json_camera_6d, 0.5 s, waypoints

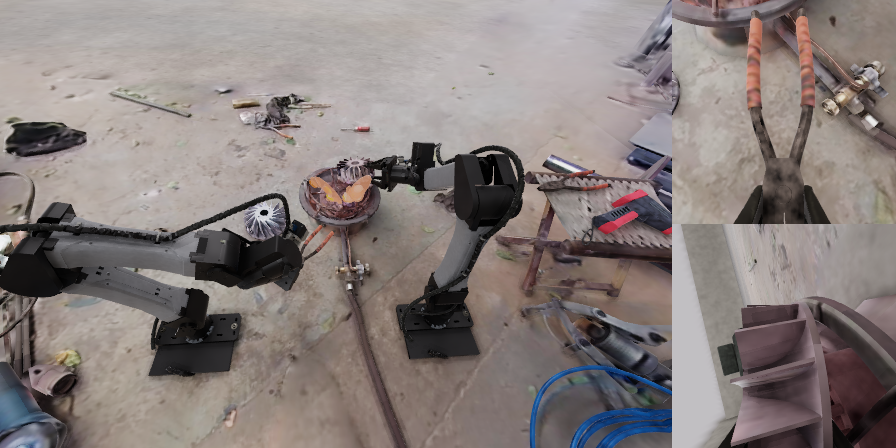R 109 -175 877, -84 -18 51, 16 82 56, 44. L -102 101 667, 36 4 93, 83 45 -33, 25. Camera 715, 3 -65 -76
{"right": {"position": [0.109, -0.175, 0.877], "rotation": [0.512, -0.549, 0.660, 0.159, 0.816, 0.555], "gripper": 0.044}, "left": {"position": [-0.102, 0.101, 0.667], "rotation": [0.437, -0.890, -0.131, 0.826, 0.455, -0.334], "gripper": 0.025}}

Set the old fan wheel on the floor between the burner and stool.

{"right": {"position": [0.109, -0.206, 0.839], "rotation": [0.476, -0.636, 0.607, 0.133, 0.734, 0.666], "gripper": 0.030}, "left": {"position": [-0.102, 0.101, 0.668], "rotation": [0.439, -0.889, -0.130, 0.825, 0.456, -0.333], "gripper": 0.011}}
